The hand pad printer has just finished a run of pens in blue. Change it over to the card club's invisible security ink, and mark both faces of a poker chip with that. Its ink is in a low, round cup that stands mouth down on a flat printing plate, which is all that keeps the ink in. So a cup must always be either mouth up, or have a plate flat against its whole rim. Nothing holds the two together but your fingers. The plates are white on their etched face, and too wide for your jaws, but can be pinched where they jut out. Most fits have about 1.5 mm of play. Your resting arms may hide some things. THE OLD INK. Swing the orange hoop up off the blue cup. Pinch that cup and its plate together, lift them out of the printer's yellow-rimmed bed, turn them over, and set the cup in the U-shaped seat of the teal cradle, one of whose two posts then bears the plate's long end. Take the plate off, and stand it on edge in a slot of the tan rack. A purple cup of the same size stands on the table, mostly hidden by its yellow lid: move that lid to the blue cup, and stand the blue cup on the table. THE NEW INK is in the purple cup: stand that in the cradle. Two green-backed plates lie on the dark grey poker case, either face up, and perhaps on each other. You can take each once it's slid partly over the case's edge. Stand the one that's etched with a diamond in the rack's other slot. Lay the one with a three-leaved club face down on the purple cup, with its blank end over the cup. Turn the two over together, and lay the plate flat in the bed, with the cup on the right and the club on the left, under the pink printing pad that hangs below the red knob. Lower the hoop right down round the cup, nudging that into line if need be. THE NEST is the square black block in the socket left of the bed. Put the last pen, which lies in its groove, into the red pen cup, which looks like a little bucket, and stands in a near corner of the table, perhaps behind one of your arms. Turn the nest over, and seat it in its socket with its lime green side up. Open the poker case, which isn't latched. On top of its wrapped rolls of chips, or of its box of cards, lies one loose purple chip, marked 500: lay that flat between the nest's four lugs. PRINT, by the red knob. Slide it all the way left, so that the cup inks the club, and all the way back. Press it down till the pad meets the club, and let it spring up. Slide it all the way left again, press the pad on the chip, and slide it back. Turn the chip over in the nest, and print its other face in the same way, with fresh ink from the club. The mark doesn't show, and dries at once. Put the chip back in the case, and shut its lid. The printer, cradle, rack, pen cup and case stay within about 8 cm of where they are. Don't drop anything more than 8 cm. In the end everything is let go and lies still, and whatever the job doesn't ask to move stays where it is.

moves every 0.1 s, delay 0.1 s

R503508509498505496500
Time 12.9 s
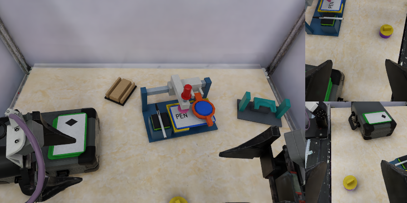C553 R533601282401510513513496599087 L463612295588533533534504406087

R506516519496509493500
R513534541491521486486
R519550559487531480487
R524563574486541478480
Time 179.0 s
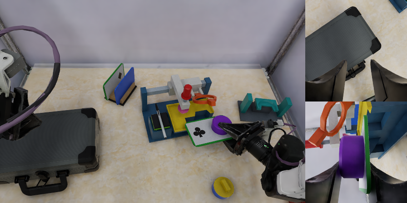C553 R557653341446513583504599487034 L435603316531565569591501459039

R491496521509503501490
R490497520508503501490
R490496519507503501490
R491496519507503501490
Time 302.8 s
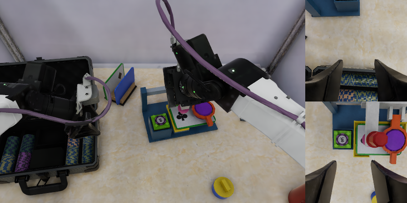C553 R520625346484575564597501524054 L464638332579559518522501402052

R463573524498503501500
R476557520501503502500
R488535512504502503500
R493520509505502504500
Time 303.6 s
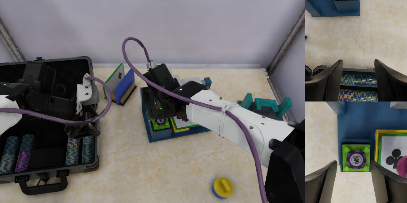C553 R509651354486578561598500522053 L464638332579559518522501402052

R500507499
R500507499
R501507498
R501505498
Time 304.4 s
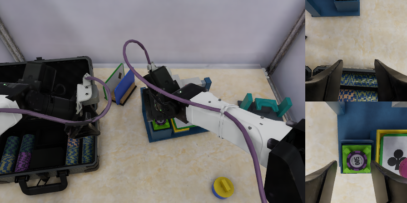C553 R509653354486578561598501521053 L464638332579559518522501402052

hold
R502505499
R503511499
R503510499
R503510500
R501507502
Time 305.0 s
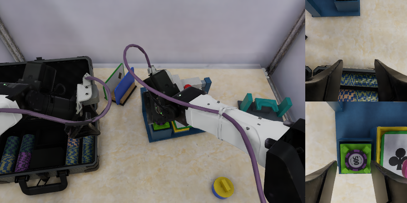C553 R509656353487578561598500521053 L464638332579559518522501402052

R502508502
R501507501
R501503502
R500501502
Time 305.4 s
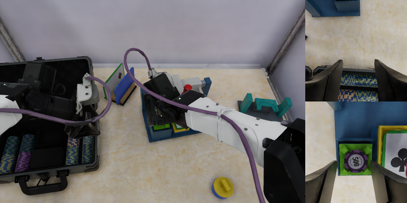C553 R509658352486578561598501521053 L464638332579559518522501402052

hold
hold
R501503500
R501504500
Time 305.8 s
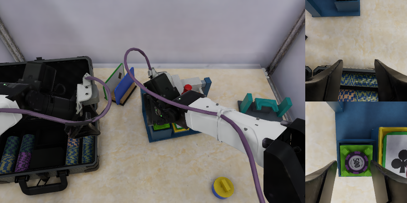C553 R509658353486577562598501521053 L464638332579559518522501402052

R501506500
R500508500
R500508501
R500508501
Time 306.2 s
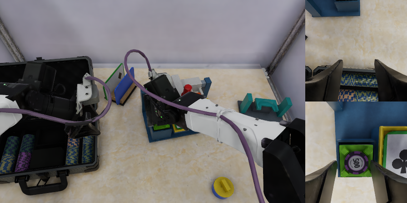C553 R509660353486577562598501521053 L464638332579559518522501402052

R500506501
R500504501
R500502501
R501502500
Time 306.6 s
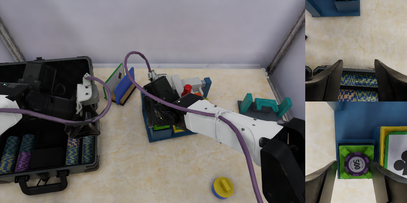C553 R509661353486577562598501521053 L464638332579559518522501402052

R501502500
R501502500
R500502499499499500460
R500502499499499500460
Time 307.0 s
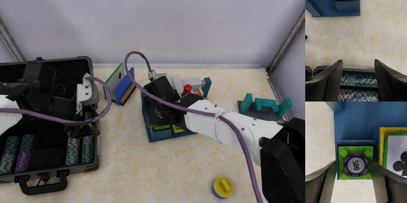C553 R509661353486577562598501521047 L464638332579559518522501402052

R499502498499499500460
R497502497499499501463
R498502497499500501463
R498502498499500501463
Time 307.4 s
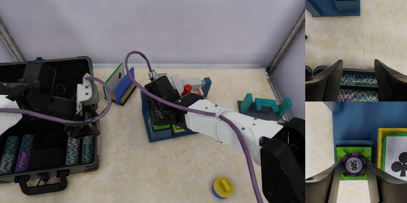C553 R510661354486577562598500521038 L464638332578559518522501402052

R498502498
R498502498
R499502498
R500502499
R500502499
R500502499
R500502499
R500502499
R500502499
R499502499
R500501499
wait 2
R500500499 L500498498494497499500
R500498499 L499496497489494497500
R500491499 L498492493475487495500
R500483498 L498489487462481492500
R493470492505501504490 L497486482450475490505
R487457485510503508490 L496484477443472488505
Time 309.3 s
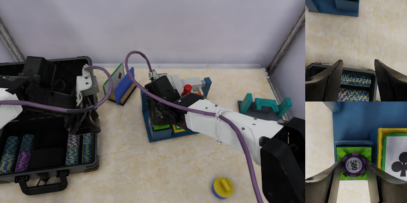C553 R510661354486577562598501521038 L464635333578560517532484407052

R474443471520507519490 L498482473439471487505
R458430459530509529490 L499480471438470486500
R444422452535511540490 L501478470437470485500
R441414461539515549490 L501476471437470485500
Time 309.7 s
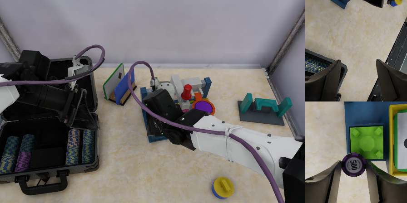C553 R504656340479569569598512518038 L461632329580559510552441438057

R447409475537520558490 L501474473436470485505
R453406479533522563490 L502473476437470486505
R457405479527521566490 L502472477436470486506
R460403478523519567490 L502471478436470486500
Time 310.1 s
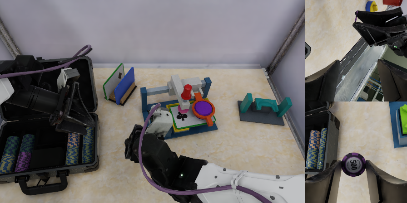C553 R487646324462538584586548518038 L460628323584555503555416495062

R472413484517516559490 L503472479437471486500
R483429490512514548490 L503475479437472487500
R496449499507511532490 L512483480447477488500
R503460504505510521490 L519488483457482489500
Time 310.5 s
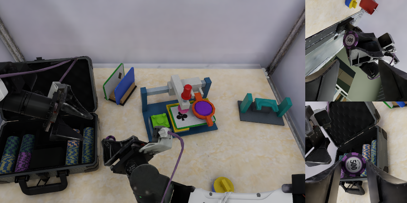C553 R475631317458508590556581519038 L460623320588548500541424551064

R506468505504508513490 L522491487473488491500
R506474503504506508490 L522491492486493493500
R504479502503505505490 L517490495493496494500
R504481502503504504490 L511491495496498494500
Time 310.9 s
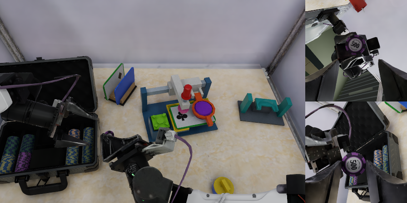C553 R476626317461502592546587518038 L465623317590544499530440574064

R503484501503503502490 L506491495496498495500
R501485500502502502490 L504492493497499495500
R500486500 L504492491497499495500
R499488500 L504492490497500495500
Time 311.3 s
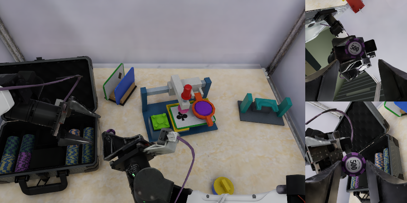C553 R477625318464500593546587517038 L466623318590544500529440575064

R499488501 L504492491498500496500
R499489501 L503493494499500497500
R500493500 L502496496
L501499498
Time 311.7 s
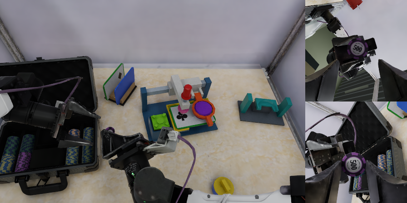C553 R476621318465498594544588518038 L467621316591540500526440576064

R499503500
R499505500
R499505500 L500502500
R499504500 L499502500
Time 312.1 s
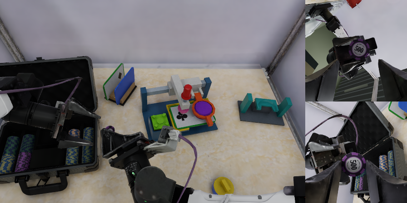C553 R477621318465498594544588518038 L467620316592540500525440576064

R499504500 L499502500
R500503500 L499502501
R500502500 L500502500
R500502500 L500502500
R500502500 L500502500
R500502500 L503503501
R500502500 L507504501
R500502500 L512506501
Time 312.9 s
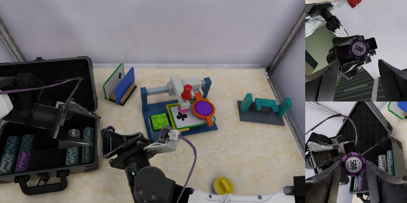C553 R477621318465498594545588518038 L467621316592540500526441576064

R500502500 L513506501
R500502500 L512503503
R500502500 L510500504504499501500
R500502500 L509498505504499501500
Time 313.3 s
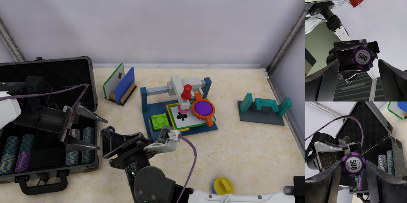C553 R477621318465498594545588518038 L471623315592540498526444578064

R500502500 L509499504504499501500
L509501503504499501500
R500502500 L508501503504499501500
L505500504504499501500
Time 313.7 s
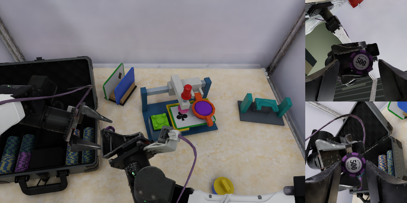C553 R477621318465498594545588518038 L474624315592539497526443578064

L502499505504499501500
L500499504504499501500
R500502500 L500499503504499501500
L500499503503499501500
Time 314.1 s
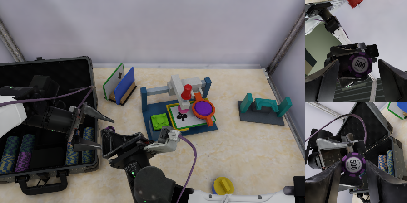C553 R477621318465498594545588518038 L475624315592539498526443578064

L500499503503499501500
L499498502503499501460
L499499502503500502460
L499500501502500502460
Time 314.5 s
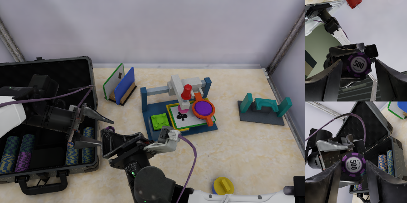C553 R477621318465498594544588518038 L475624316592539499526442577046

R500502500 L499501501501500501463
L499501501501500501463
L499501501501500501463
hold
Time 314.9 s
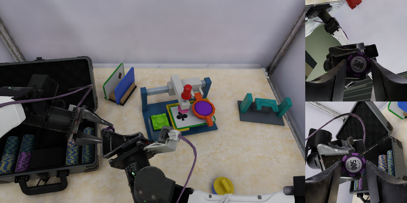C553 R477621318465498594544588518038 L475624316592540499526442577039

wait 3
R500501500500500499522
R500501500500500499522
R500500500500500499521
L500498501
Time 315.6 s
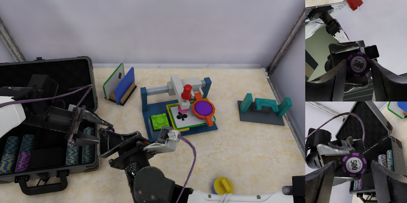C553 R476622318465499594544588518057 L475624316591541500527441576039

L501497500
L501497500
L501497500
R503500494 L501497500
R505500488 L501497500
R512500475 L504499504505503500490
R517496462501500498500 L508502507511506501490
